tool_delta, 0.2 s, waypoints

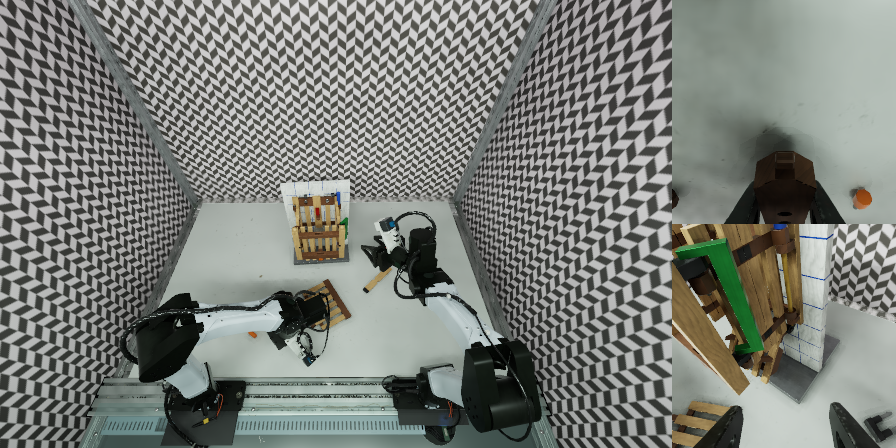R 97 675 476, -64 35 68, 75 10 66, 51. L -163 857 272, -22 96 17, -74 -5 -67, 28. Camera 887, -1 77 63, 100 1 0

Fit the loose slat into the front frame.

R471566512479476546501 L476499432510495479472
